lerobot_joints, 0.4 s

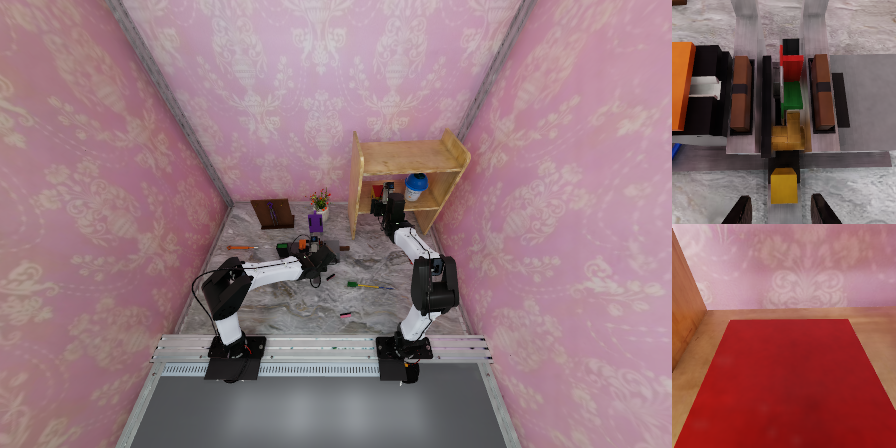R joints 5 98 72 9 2 1, 537 -259 250, 94 5 -33, 6 -100 0, 76. L joints -51 107 68 -25 -32 -46, 331 34 76, 64 4 -77, 4 -100 -1, 38. Camera -111 -54 898, 62 0 -79, 0 -100 0
{"right_j1.pos": 5.5, "right_j2.pos": 98.3, "right_j3.pos": 71.7, "right_j4.pos": 8.8, "right_j5.pos": 2.0, "right_j6.pos": 1.4, "right_grip.pos": 82, "left_j1.pos": -51.2, "left_j2.pos": 106.7, "left_j3.pos": 67.6, "left_j4.pos": -24.8, "left_j5.pos": -32.3, "left_j6.pos": -46.1, "left_grip.pos": 41}

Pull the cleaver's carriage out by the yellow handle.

{"right_j1.pos": 5.5, "right_j2.pos": 94.1, "right_j3.pos": 70.3, "right_j4.pos": 7.6, "right_j5.pos": 2.1, "right_j6.pos": 1.3, "right_grip.pos": 70, "left_j1.pos": -49.9, "left_j2.pos": 108.8, "left_j3.pos": 67.7, "left_j4.pos": -21.7, "left_j5.pos": -31.4, "left_j6.pos": -44.8, "left_grip.pos": 41}
